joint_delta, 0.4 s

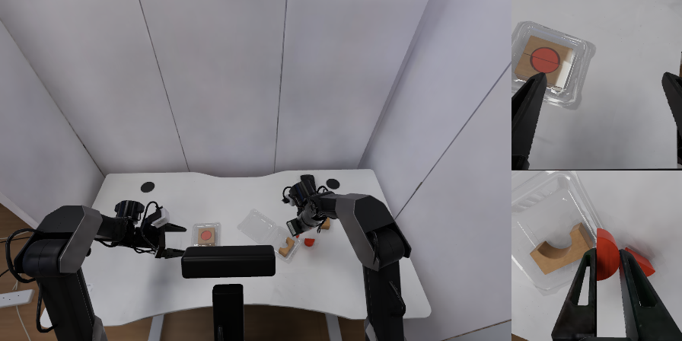R joints 21 121 -79 26 -2 -4, 387 -180 85, 23 13 -96, 41 -91 -2, 16. L joints 1 112 -50 4 -59 56, 324 190 133, 16 -85 -50, -92 -31 23, 88. Camera -46 -36 891, 66 0 -75, 0 -100 0

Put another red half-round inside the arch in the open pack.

R536501526464505461493 L500500500500500500501
